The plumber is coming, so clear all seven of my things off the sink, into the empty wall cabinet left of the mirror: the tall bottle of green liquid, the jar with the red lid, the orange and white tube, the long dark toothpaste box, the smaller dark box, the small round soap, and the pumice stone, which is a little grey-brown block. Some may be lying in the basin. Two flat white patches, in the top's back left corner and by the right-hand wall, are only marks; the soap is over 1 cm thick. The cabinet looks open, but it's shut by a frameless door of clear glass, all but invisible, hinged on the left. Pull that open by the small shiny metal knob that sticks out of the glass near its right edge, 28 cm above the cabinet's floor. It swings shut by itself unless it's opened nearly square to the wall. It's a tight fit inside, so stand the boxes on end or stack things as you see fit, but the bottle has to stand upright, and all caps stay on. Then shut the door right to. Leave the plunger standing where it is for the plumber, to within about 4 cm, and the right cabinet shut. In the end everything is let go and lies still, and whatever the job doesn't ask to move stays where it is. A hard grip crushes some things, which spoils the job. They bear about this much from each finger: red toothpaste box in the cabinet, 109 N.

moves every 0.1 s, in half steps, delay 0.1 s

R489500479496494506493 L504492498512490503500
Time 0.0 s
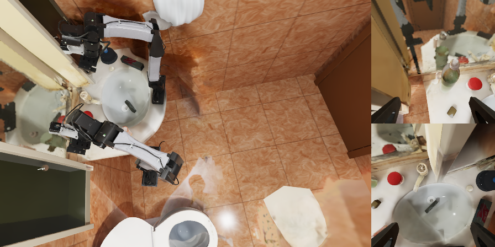C569 R388692399455589506511498599092 L383689309417555505504498600092

R478502457492486510493 L506484494526480509500
R470508423487476517482 L511468487543470516500
R465508400483468523486 L519454483553462523500
R466510370479458527473 L523436475564454531491
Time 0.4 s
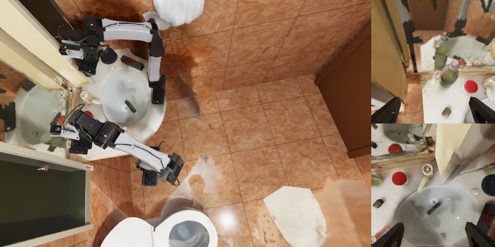C569 R386695393453588502504500600075 L384688308416554505497487599092

R467506349474452533480 L522426467572450539491
R474504335472446537469 L518424453576444542474
R478504327470444540479 L517426443580442544479
R481500323470444542469 L515426435580440546469
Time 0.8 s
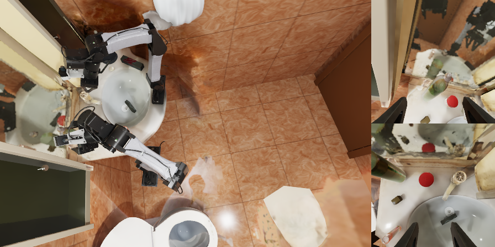C569 R384704371449584483479507597037 L388680305408539501482456588070

R485494321468444544478 L513428431580440546479
R491492320466444546479 L513432429580440548485
R497494318464444546490 L514434427581440550495
R505500318464444546500 L512442427579440552500
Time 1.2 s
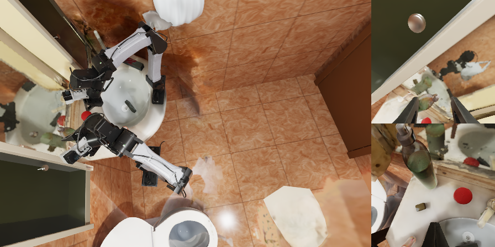C569 R385710345446573459450512586000 L391671295404522486474424560043

R511500315462444548500 L512444427579440554500
R525498321460444550500 L507454432573444551500
R533492324458444552500 L503464436566446549500
R544494342460446548500 L497476444554452539500
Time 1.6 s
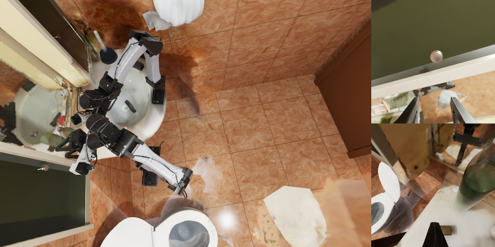C569 R390720320451560437427511567000 L392665287406510467482405524042

R549498355462450544500 L492488454544458532500
R548498382468458538500 L490494466529468523500
R547496402471464531500 L493498474519476515500
R537490428477474523500 L499496480513482511500
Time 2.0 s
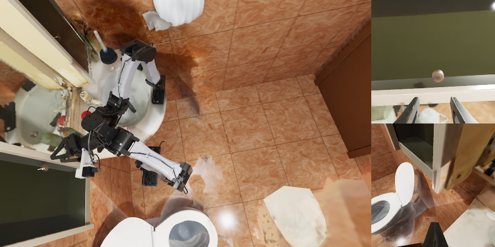C569 R398728300460547421412506547000 L390664281412506452492400504042

R530492448481480517500 L501496486508488508500
R518486467485486513500 L501496488506490506500
R513484477489490511500 L502498490504492504500
R509480482490492508500 L502498490502492504500
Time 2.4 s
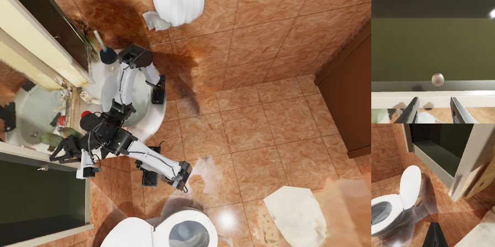C569 R401731294464541416409503541000 L390664280414505450494400500042

R509482484490492506500 L502496492502492504500
R509484486492492504500 L502498492502494502500
R509486486492492504500 L502500494
R507490488494494504500
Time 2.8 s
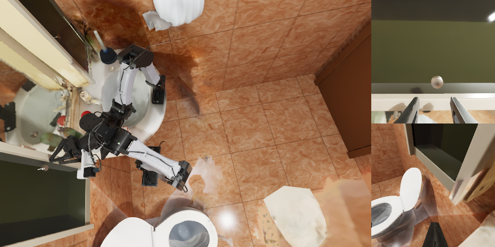C569 R401729294464538415408502539000 L390664279415505448495400499042

R506492490496496502500
R504496496
R500496498
hold
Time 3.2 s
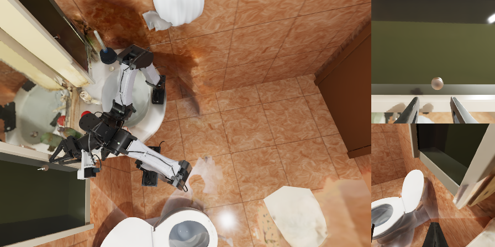C569 R402728292466536413407501537000 L390664279415505447496400498042

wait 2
L486496505500506502500
L472490507500512504500
L460490498500510502500
L450494492498510500500
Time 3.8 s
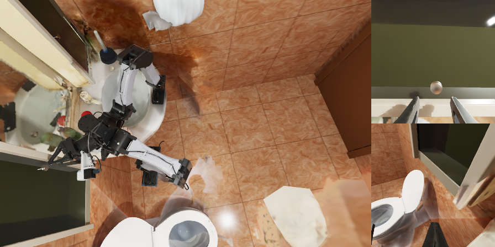C569 R402728292466536413407501537000 L388663277417504445497400497042

L452494492496510500500
L456490496496512502500
L466486500496512504500
L472488499498508502500
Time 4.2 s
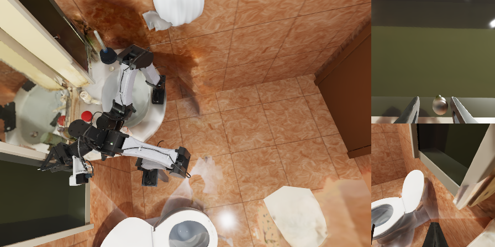C569 R402728292466536413407501537000 L383665273418506443495400497042

L478488505498508502500
L485486511498510502500
L491480512498510506460
L494478510498508506460
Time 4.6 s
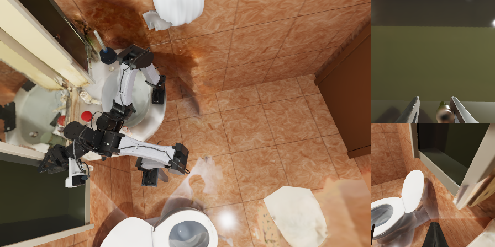C569 R402728292466536413407501537000 L381665272418506443495400497031

L494496510496508498480
L496500510496508494481
L496500510496508496481
L496502510496508494490
L494502510496508494490
L494502510496508494490
L508500506496504494490
L524498501496500494490
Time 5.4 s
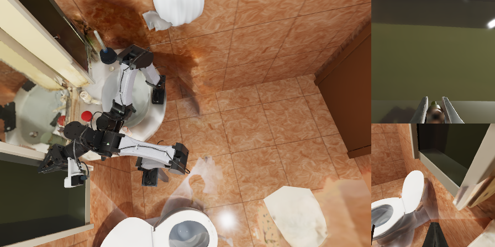C569 R402728292466536413407501537000 L380663272417504444497400497020

L538496494496496496490
L550490490496494498490
L565490485496490498490
L575488480496488498490
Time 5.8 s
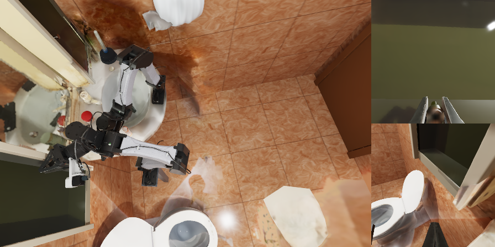C569 R402728292466536413407501537000 L383663272417505445496400497020

L583488478496486500490
L587490474498486500490
L587490470498484500490
L587490468500486502490
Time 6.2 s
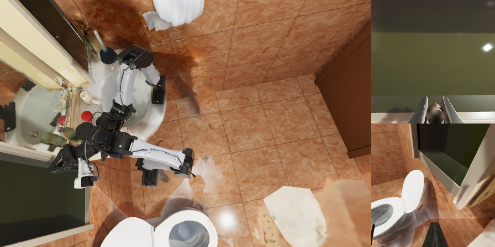C569 R402728292466536413407501537000 L391662272416505446495400499020

L586488464500484504490
L588486462502484506490
L582482460502482508490
L576480460504480510490
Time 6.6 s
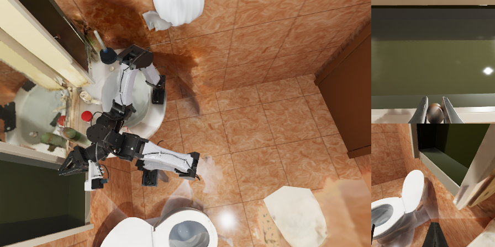C569 R402728292466536413407501537000 L399662269416505446494400501020

L560480465505482512490
L551482469507482512490
L521492489506494508490
L494502510506506504490
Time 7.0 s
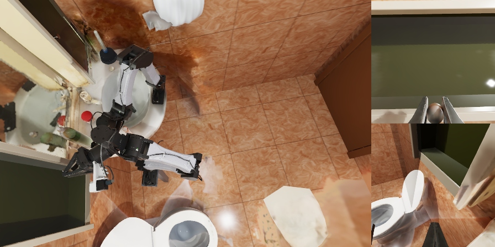C569 R402728292466536413407501537000 L402661268417505445493400501020

L496500506506504504490
L502498504506502506490
L502498504506502506490
L502498504506502506490
L502498504506502506490
L504498504506502506490
L502498504506502506490
L502498504506502506490
L502498504506502506490
L502498504506502506490
L502498504506502506490
L502498504506502506490
L502498504506502506490
R493502486 L502498502502502502490
R489504473502502500500 L500500502500500500490
R482506453
R481512441
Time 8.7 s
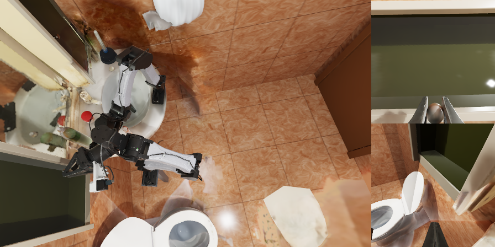C569 R401727289466535413407501537000 L402661268417505445493400501020

R491510444 L500498502500500500521
R500506452502500498500 L502498502500500500521
R505506474 L502498502500500500519
R503510488 L506492494504494506500
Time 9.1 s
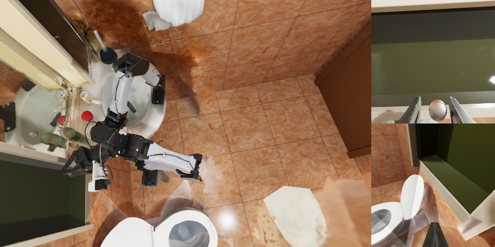C569 R398726280466534412407501536000 L402662270415506447490401504038

R504514498 L510492490504490508500
R504516500 L512494491506490508500
R504514498 L515496489506488506500
R504514498 L521498485506484506500
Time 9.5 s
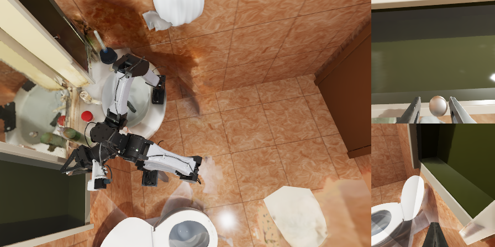C569 R399726279466534412407501536000 L401662271414506449490401504039

R504512498 L525496489504484508500
R502508500 L528494495504486510500
L530484507503494512500
L533478510503500514500
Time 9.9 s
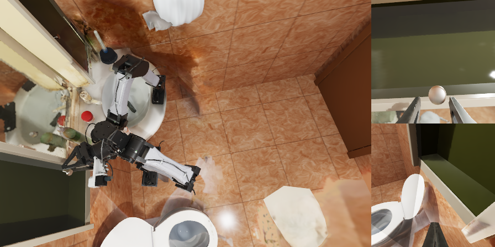C569 R399728279466536413407502537000 L402662274413506452491401505039

L529468521507514514500
L523462525509522514500
L517446521513520513486
L509438520515516513486
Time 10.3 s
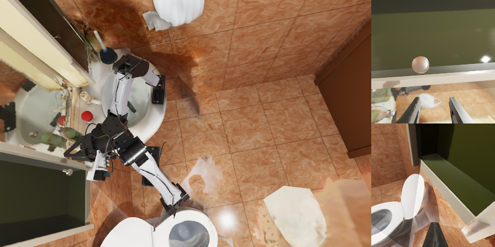C569 R399728279466536413407502537000 L404657284405501469498400504037

L491440514512500509480
L469448524506488506487
L451466526502484502479
L443478525502486502485
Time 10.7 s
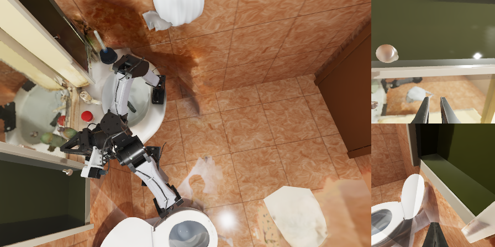C569 R399728279466536413407502537000 L403647287404498472502400501010

L442486499504478504500
L443486481506468508500
L446490467506462508500
L450494462506460508500
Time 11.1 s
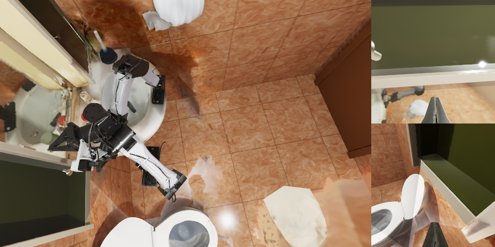C569 R399728279466536413407502537000 L392647286411500455498400504000

L468496456506460508500
L485496449504462510500
L519490445507466512500
L545486442504468510500
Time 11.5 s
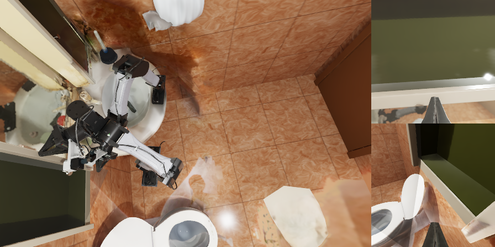C569 R399728279466536413407502537000 L387649282417501444495400505000

R499508530514504491500 L571486442504472510500
R501516560525510481500 L593482437506474510500
R499500600533518472500 L605488431504474508500
R494466630532524468500 L612492422502472504500
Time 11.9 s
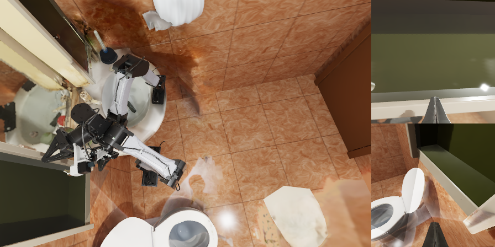C569 R400731282467544416408503538000 L393646278420499440499400503000

R484434661529532471500 L623492404504460506500
R485430675529534471500 L635490387504450506500
R493438683530536468500 L640488375504434506500
R499440682530536468500 L642488371504422508500
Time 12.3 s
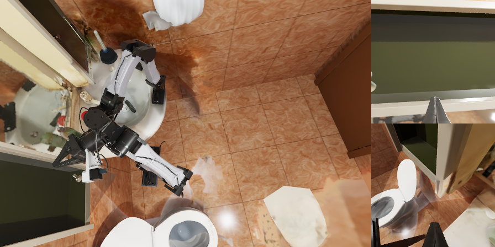C569 R397720303462557427415509552000 L404645272421498439501400502000

R507438682527536471500 L630490376504408508500
R513436684525536473500 L615492388504402506500
R523440685523538475519 L591494401502402504500
R531442685523538477519 L574494412502404504500
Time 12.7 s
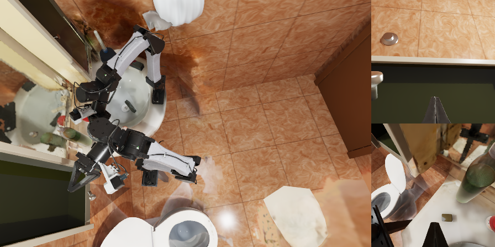C569 R394706332456569443429513570006 L421643252457498410500400503000

R541448684523538477540 L554498423502416506500
R547450686521540479528 L543498430500428508500
R555452684521540481540 L533500442500444510500
R565454683521542483528 L530502450498454510500
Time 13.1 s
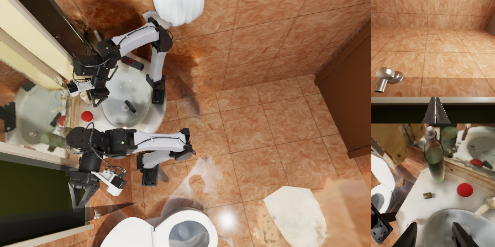C569 R395697355451575456444512582052 L426644242490499401495400502000

R571454675521542485533 L524502465498468510500
R574456667519542489520 L521502473498474510500
R573460647520538491510 L517502483498482508500
R570466627518534495500 L515502489498486508500
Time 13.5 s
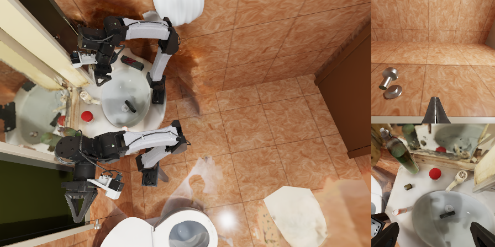C569 R400687381444579474468509594092 L427644236504499400494400501000

R561472593514526497500 L507500512498502510500
R552478572512520499500 L499498530498516510500
R540488544508510498500 L503498528498514510500
R531496527508504498500 L511502517500506506500
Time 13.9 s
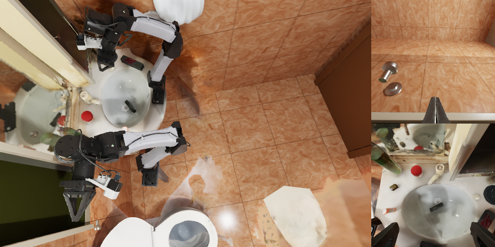C569 R405681395441579487484504599092 L425644238498499400495400501000

R527500515506500498500 L518506503500494504500
R524500509 L514508499502492502500
R522498509 L510508498502492502500
R522498509 L512508497500492502500
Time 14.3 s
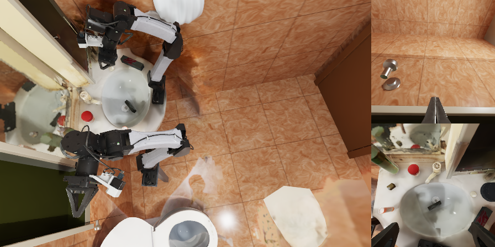C569 R406681396441580488485503599092 L426643240495498400497400502000

R520498507 L510506498500494502500
R514496505 L508504498500494502500
R506498504 L504504500
L502504500
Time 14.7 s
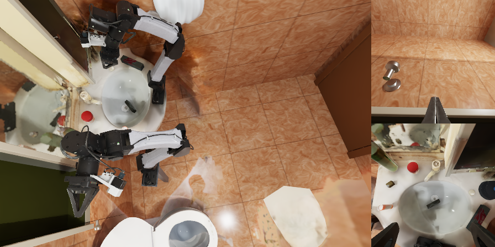C569 R409681397441580489484502599092 L427644240497498400498400502000

L500504500
L500504498
L498504500
L496504500
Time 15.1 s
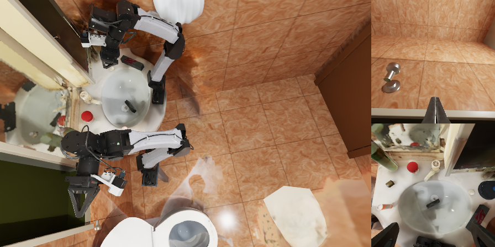C569 R409680397441580489484501599092 L428644240498498400499400502000

L496504500
hold
hold
hold
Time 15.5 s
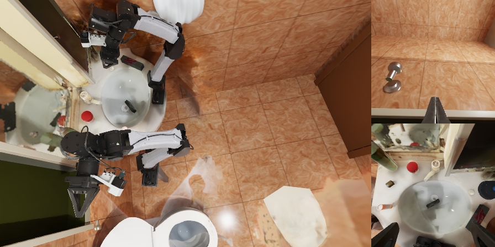C569 R409680397441580490484501599092 L427644240498499400498400501000

hold
L490504506500508492500
L483510515499516484500
L465518528499530472500
L454524540496540464500
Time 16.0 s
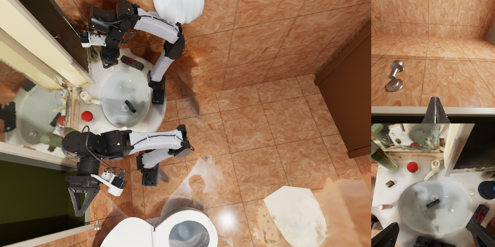C569 R409680397441580490484501599092 L426646241494499400495400501000

L439536555492552454500
L429548566489562448500
L424554576485568447514
L424556584481570447507
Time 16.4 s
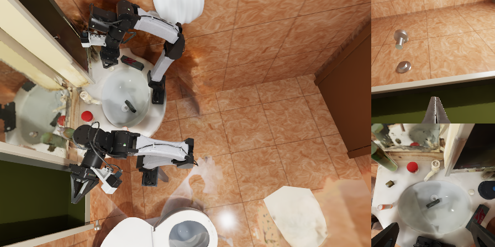C569 R409680397441580490484501599092 L417652250467500406478403508001

L422566594475574443521
L423572602471576443515
L429576610467576446530
L432578617464576450521
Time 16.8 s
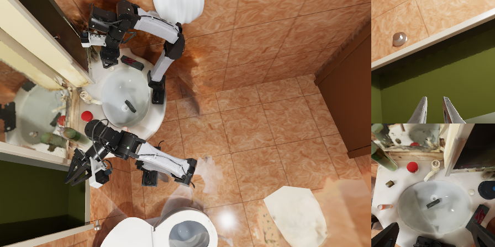C569 R409680397441580490484501599092 L405662264434503425463412529027

L438580627462576454530
L442582633462576458520
L449580641462576462529
L453582644464574466520
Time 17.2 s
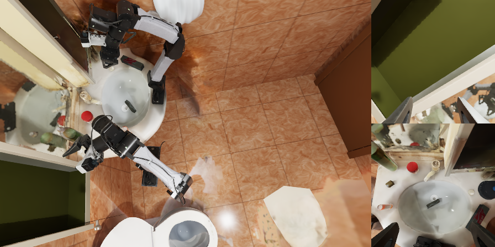C569 R409680397441580490484501599092 L394678287410512459463431562069

L457578650464574470519
L456576656467572474510
L460578660467574478506
L464578664467574480500
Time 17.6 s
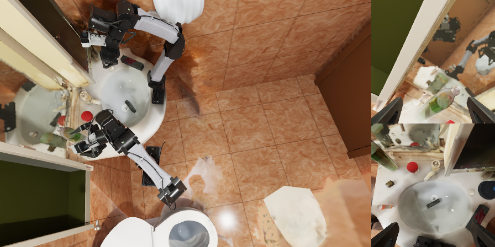C569 R409680397441580490484501599092 L389691305404523484474448582086

L468578666467578484500
L470576668467580488500
L474578659470580491500
L477576653472580493500
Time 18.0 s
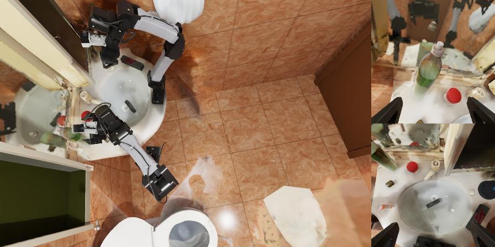C569 R409681397441580490484501599092 L384710326408538510498470595087

L477568643474580499500
L472560634476578503500
L464564614476576507500
L455570594476572507500
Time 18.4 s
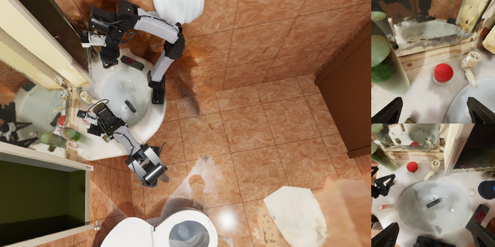C569 R409681397441580490484501599092 L381728344421553532530487595087

L451566570480562507500
L453558556486554509500
L458530542494540510500
L462512536500528510500
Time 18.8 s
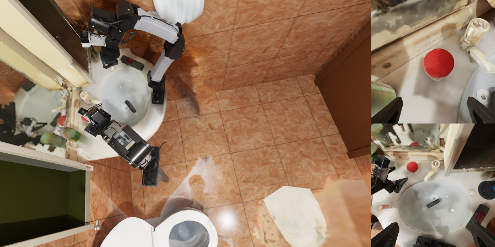C569 R409681397441580490484501599092 L375746349434564540551499586087

L470486534507520512500
L474472533509516514500
L475462531511512513500
L475460529511510513500
